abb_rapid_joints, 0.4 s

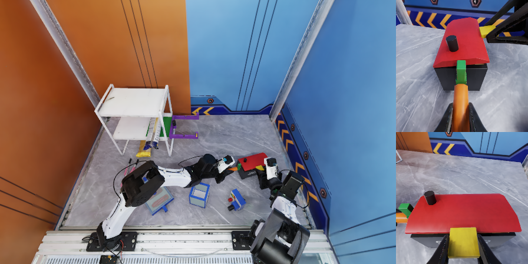R joints -37 64 16 11 -48 -28, 284 -367 104, 88 25 -40, 27 -96 -1, 32. L joints -57 131 80 28 16 6, 300 -227 71, 27 -88 -39, -96 -29 -1, 17. Camera -125 -63 879, 64 0 -76, -1 -100 -1
T_ROB_R: MoveAbsJ [-37.1,64.3,16.4,11.0,-47.6,-28.0], vmax, fine, tool0;
T_ROB_R: g_MoveTo 31.9;
T_ROB_L: MoveAbsJ [-56.8,130.6,79.5,27.6,15.7,6.2], vmax, fine, tool0;
T_ROB_L: g_MoveTo 17.4;

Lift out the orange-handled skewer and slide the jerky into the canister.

T_ROB_R: MoveAbsJ [-31.2,62.8,33.2,-14.6,-39.4,-30.8], vmax, fine, tool0;
T_ROB_R: g_MoveTo 0.0;
T_ROB_L: MoveAbsJ [-56.9,130.6,79.8,27.1,16.3,6.3], vmax, fine, tool0;
T_ROB_L: g_MoveTo 0.0;
